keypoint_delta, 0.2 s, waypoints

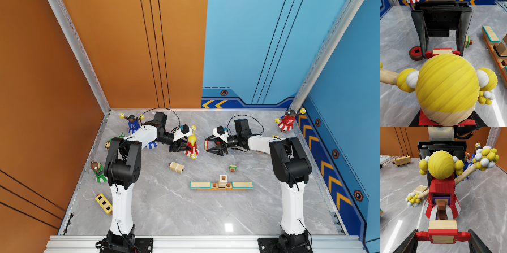R 91 792 546, -97 26 -1, 0 0 100, 63. L -4 787 542, 87 49 0, 0 0 -100, 40. Camera 883, 0 77 64, 100 0 0

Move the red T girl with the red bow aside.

R500500500500500541500500460 L500511500499499540499499459
